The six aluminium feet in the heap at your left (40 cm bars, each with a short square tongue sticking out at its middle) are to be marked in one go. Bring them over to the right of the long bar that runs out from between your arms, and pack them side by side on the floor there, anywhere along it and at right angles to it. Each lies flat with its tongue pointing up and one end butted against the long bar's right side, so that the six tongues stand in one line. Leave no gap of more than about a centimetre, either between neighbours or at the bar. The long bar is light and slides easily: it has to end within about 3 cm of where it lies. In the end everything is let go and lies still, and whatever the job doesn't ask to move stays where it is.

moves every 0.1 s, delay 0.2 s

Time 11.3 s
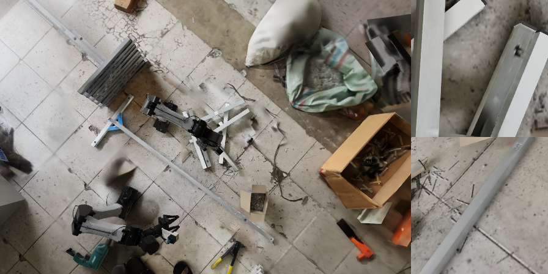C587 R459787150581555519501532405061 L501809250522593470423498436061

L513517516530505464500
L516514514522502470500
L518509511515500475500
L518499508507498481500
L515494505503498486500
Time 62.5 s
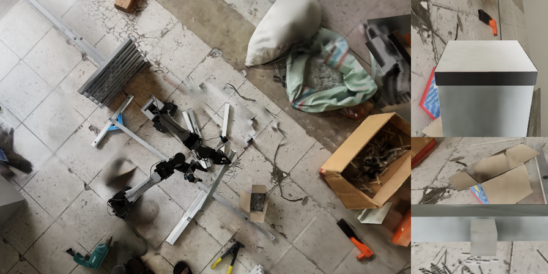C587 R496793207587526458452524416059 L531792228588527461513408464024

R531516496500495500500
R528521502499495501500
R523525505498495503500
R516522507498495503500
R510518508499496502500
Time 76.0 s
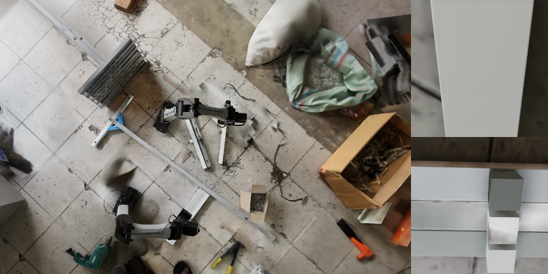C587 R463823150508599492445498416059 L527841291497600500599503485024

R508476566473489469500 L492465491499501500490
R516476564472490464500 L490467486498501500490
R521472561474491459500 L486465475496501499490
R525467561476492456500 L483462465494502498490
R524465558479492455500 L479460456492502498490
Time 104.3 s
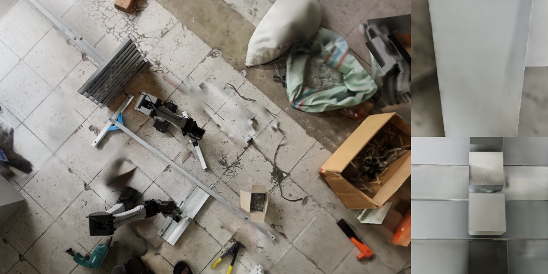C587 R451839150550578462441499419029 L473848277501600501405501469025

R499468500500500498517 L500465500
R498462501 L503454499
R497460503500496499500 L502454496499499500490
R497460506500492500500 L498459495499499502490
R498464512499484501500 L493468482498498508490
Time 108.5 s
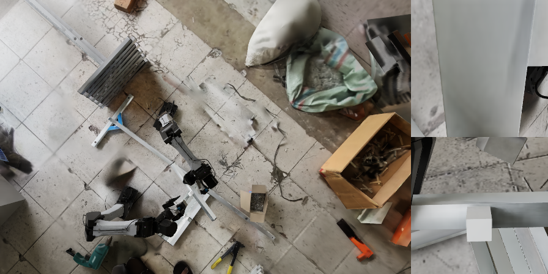C587 R464792176556572541558501419059 L467808200443571459442430459025

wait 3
R506504504
R512509509
R519515513500499499500
R526523517
R528529516
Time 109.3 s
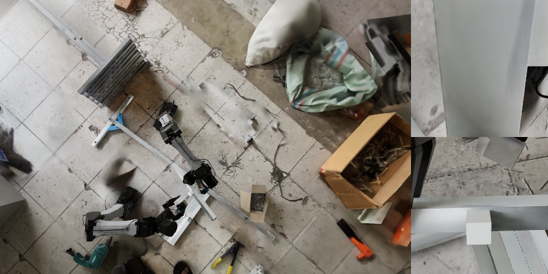C587 R465792177557571542559501419059 L467808200443571459442430459025

R527531515
R522528511
R517525508
R511522504
R506520503
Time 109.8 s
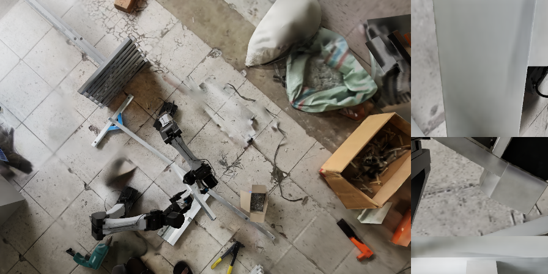C587 R474798183557570543560500420059 L467808200443571459442430459025

R503519502499501503500
R501519502499500503500
R501520502499500504500
R501520501498500503500
R500518501499500503500
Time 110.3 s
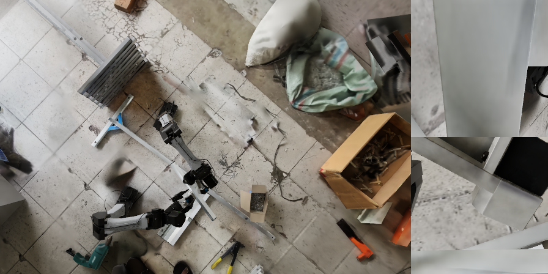C587 R475799183559569542559500419059 L467809200443571459442430459025

R499511500
R501502500
R502498500
hold
hold
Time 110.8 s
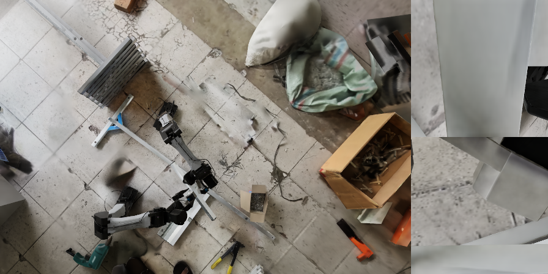C587 R475803183557571542559500419059 L467809200443571459442430459025

hold
hold
R499499500500500500460
R499499500500500500460
R500499500500500500460
R500499499500500500479
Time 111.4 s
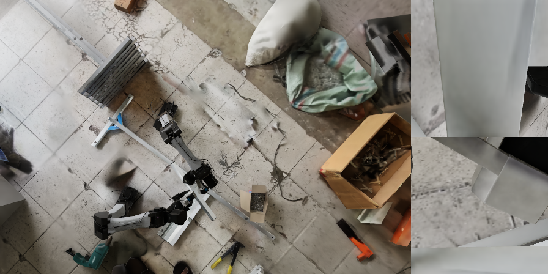C587 R475803184557571542559500419021 L467809200443571459441430459025

R500499498499501500483
R500499499499500500483
R500499499499500500483
hold
L499499501501500501528
L499499501501500501528
L499499501501500501524
R501498501
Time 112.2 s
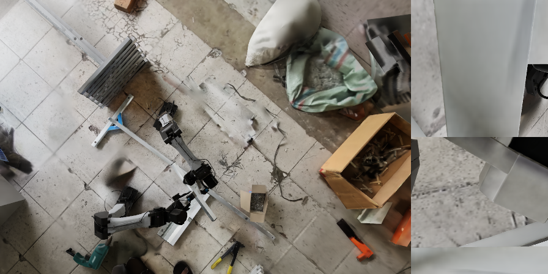C587 R475804183556572541559500419017 L467809200443572459441430459051

R497501498500502500490 L508491507499500499500
R492505494500504501490 L516484515498500498500
R481510488497512506490 L525476530494500496500
R471514482495520510490 L533472544492500494500
R462512476493529514490 L533471555489500492500
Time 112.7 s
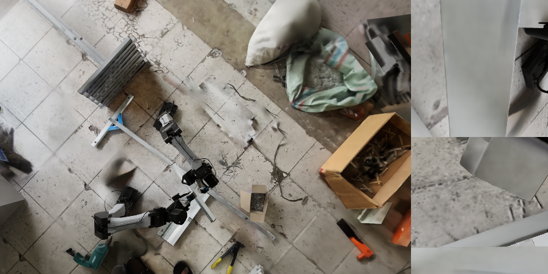C587 R472807181555576536554501416017 L472806205444571458441430460051

R457510474492535517490 L527469560487502490500
R454513470493540521490 L517475551488504490500
R451518467494544525490 L509481540490505492500
R448521465496546527490 L501490523494505495500
R446518466498546527490 L496494511496504498500
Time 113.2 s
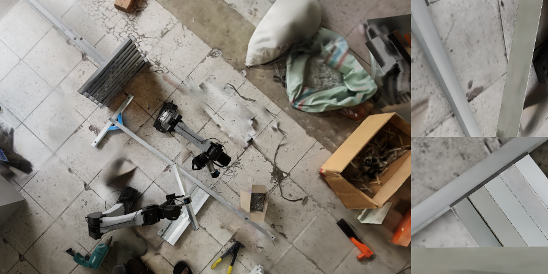C587 R460810175547588512521502402017 L485798223452571448435432466051

R448514468501546526490 L494495505498503499500
R449514469503545526490 L495494503
R451518469505543525490 L495494502
R453522470506541525490 L496494502
R466528476506531520490 L497495501
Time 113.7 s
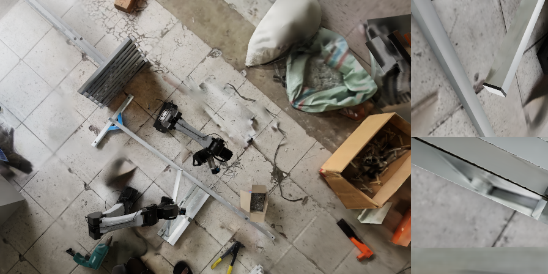C587 R444816165519598496468503405017 L484798226451570448433432470051

R476535483506523516490 L497495501
R488542488504513512490 L498497500
R497544490503508508490
R504537492502504504490
R505530493502502501490
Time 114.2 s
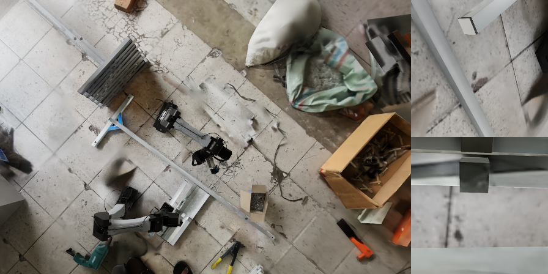C587 R439828156501600498442499418017 L484796226452570448432432471051

R501518497
R496511499
R492507501
R490507501501500504490
R488507501501500505490
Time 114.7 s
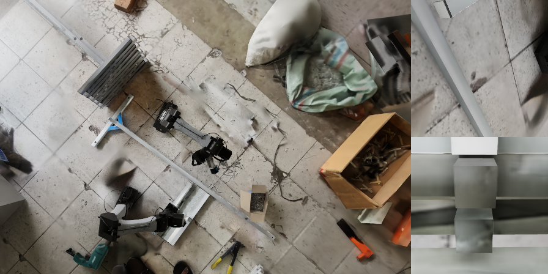C587 R443833154504600499440502420017 L484796226451570448433432471051

R488507501501500505490
R488506501501500505490
R491504500501500504490
R494502500
R496501500
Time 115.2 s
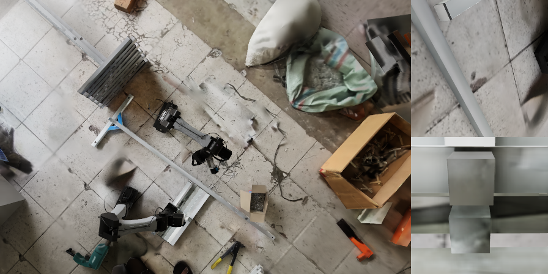C587 R441835154501600500440501420017 L484796226451570448433432471051

R497500500
R498500500
hold
hold
hold
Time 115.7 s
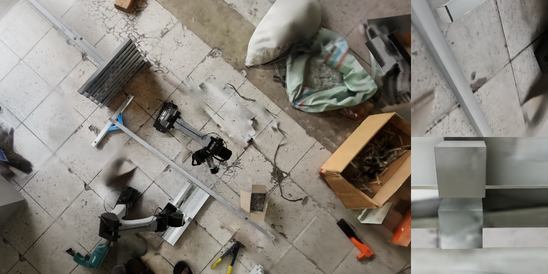C587 R440835155500600500441500420017 L484796226451570448433432471051

hold
R503501500
R506502500
R510505500
R515505500
R518504500499500497490
R521502500499500495490
R519501499499500494490
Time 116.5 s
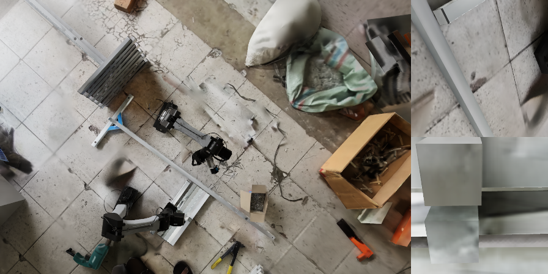C587 R441839155495600501441498420017 L484796226451570448433432471051

R517502499499501495490
R514502499499501495490
R512502499499501496490
R510501498498500497490
R508500498498500497490
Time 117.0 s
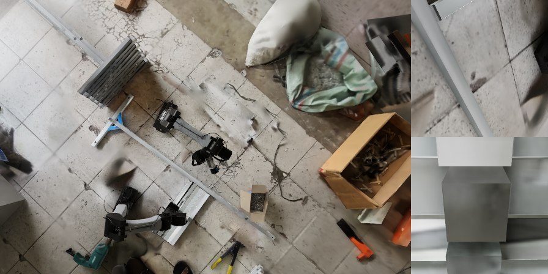C587 R443840155498600501441500420017 L484796226451570448433432471051

R507500498498500498490
R507500498498501498490
R507500498498501498490
R506499497498501498490
R506499497
R506499497
R504499498
R502499499
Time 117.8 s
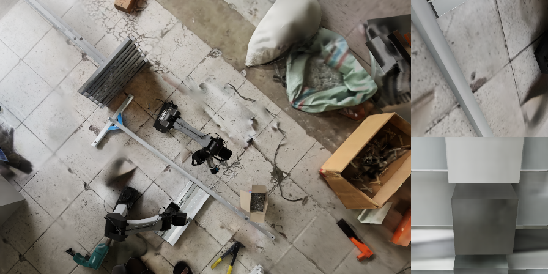C587 R445840154500600501440500420017 L484796226451570448433432471051

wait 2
R500498499
R500496499
R500496500499500500514
R500495500500500500513
R499495501500500500512
R498494502
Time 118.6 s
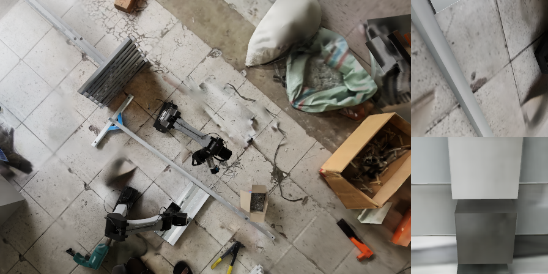C587 R446840153501600498439499420029 L484796226451570448433432471051

R497488503
R497481504
R497468504502499501530
R495458504502499501530
R493448505502499500517
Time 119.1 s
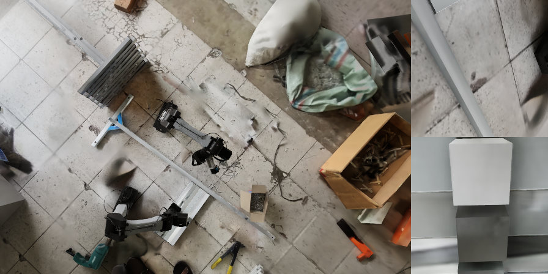C587 R447837153500600498439499421043 L484796226451570448433432471051

R490442505
R487449506503498502500
R485458506503498503500
R483475506503498505500
R483486506503498504500
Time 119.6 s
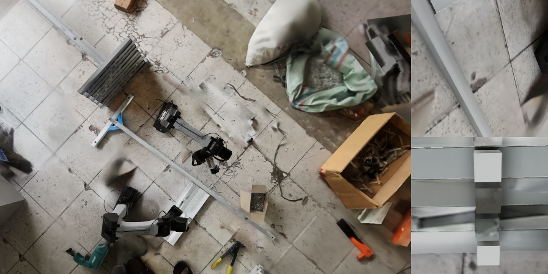C587 R449818153503600497439500421059 L484796226451570448433432471051

R486491506503498503500
R490492506503498501500
R492492505502498500500
R493492505
R494492505
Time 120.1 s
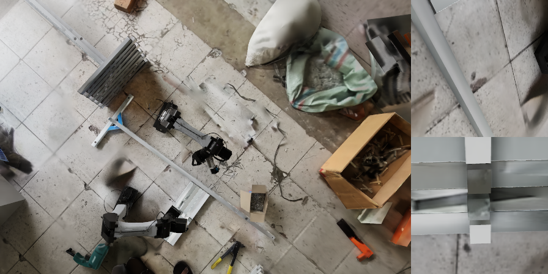C587 R447817153500600498439498421059 L484796226451570448433432471051

R495495505
R497499504
R499502503
R500502502
R500502501
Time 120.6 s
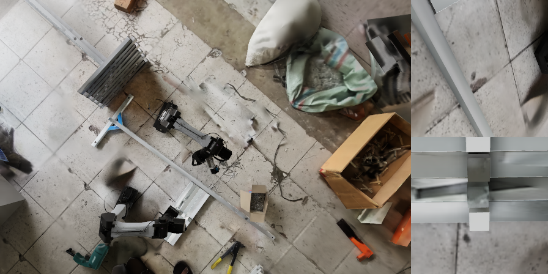C587 R445815154501600499440500420059 L484796226451570448433432471051

R500502501
R500502500
R500502500
R500502499
R500502499
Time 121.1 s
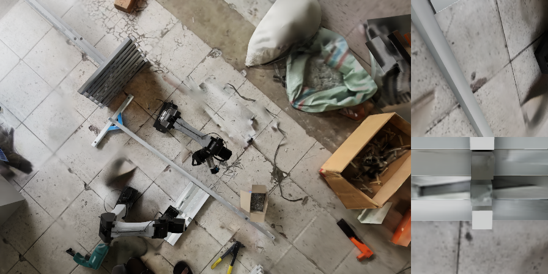C587 R445815154501600499440500420059 L484796226451570448433432471051

R500502500
R500502500
hold
hold
hold
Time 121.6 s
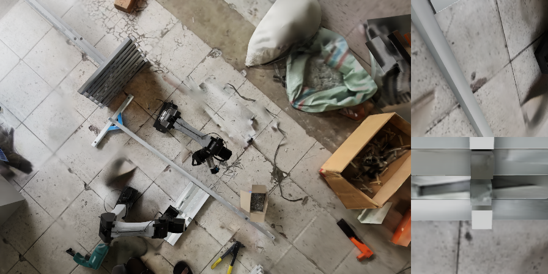C587 R445815154501600499440500420059 L484796226451570448433432471051

hold
hold
hold
hold
hold
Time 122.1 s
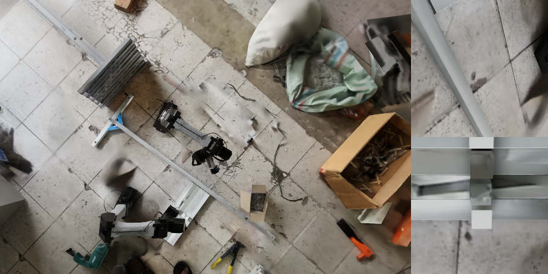C587 R445815154501600499440500420059 L484796226451570448433432471051

done
